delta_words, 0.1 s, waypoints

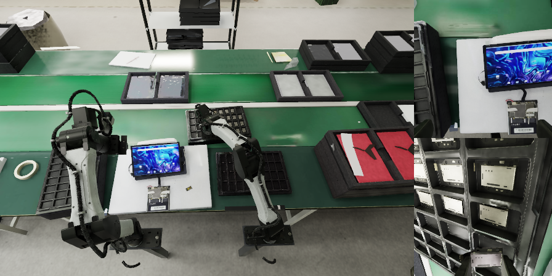R 9 929 657, -5 89 45, 10 45 -89, 28. L -347 684 413, -3 89 45, 100 1 3, 94. Camera 990, 1 83 55, 100 -1 0

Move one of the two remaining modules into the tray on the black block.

R down 20 near 2 tipnear 2 close 5 L right 0
